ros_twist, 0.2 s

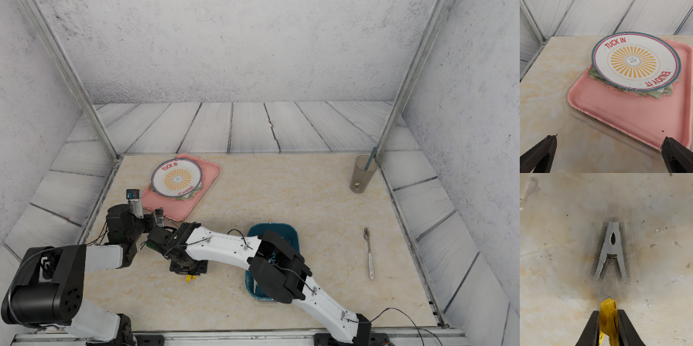R 214 150 37, 19 9 -98, -3 -99 -10, 19. L 390 326 89, 89 5 -45, 4 -100 -2, 93. Camera -153 -57 875, 67 0 -74, -1 -100 0

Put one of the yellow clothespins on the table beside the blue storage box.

right_twist: {linear: {x: 0.000, y: 0.000, z: 0.000}, angular: {x: -0.02, y: -0.01, z: -0.01}}
right_gripper: {position: 0.000}
left_twist: {linear: {x: 0.000, y: 0.000, z: 0.000}, angular: {x: 0.00, y: 0.00, z: 0.00}}
left_gripper: {position: 0.094}
